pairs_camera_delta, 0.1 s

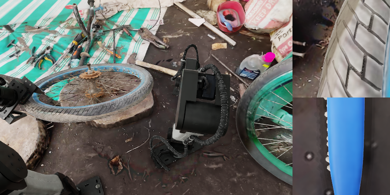R 186 -21 821, 21 11 97, 91 34 -23, 56. L -397 18 611, 14 19 97, 58 -81 7, 94. Camera 694, -1 -54 -84

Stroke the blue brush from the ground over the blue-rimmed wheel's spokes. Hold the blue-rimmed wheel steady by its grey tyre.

R: position x=+3 y=-1 z=+0 rotation rx=-0.1 ry=+0.2 rz=-0.7 grip=-1 | L: position x=+4 y=-3 z=-7 rotation rx=+0.8 ry=-1.2 rz=+1.4
